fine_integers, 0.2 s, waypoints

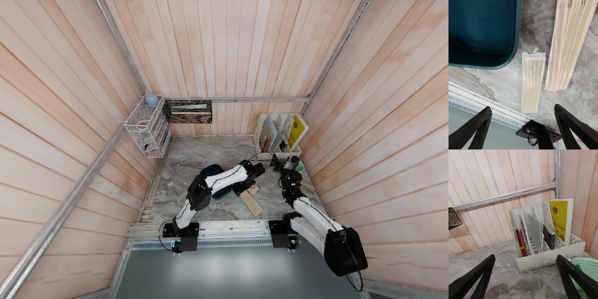R 334 -295 250, 99 -11 4, -10 -97 -22, 91. L 191 -54 118, 0 1 -100, 58 -81 -1, 90. Camera -108 67 886, 62 -2 -78, -3 -100 1
33354,-29484,25049,-20875,3517,-22110,9140,19119,-5437,11760,-29811,-9537,-93,9040

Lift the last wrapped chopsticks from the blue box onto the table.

33355,-29483,25079,-20867,3514,-22120,9140,19032,-5386,12677,-30014,-9423,-100,9130
